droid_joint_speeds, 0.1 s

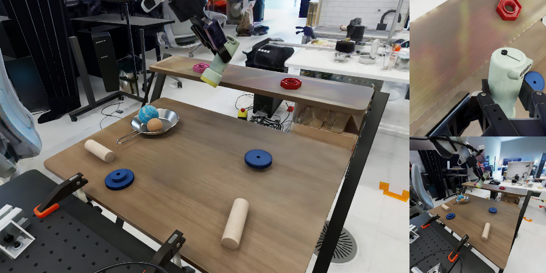R joints -4 30 15 -103 -55 136 -98, 710 35 211, 33 -42 -84, -59 -79 17, 36. Camera 185 -321 401, 65 53 -55, 61 -79 -4

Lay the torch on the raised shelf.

[-0.35, 0.27, 0.36, 0.47, 0.55, -0.11, -1.12, 1.00]
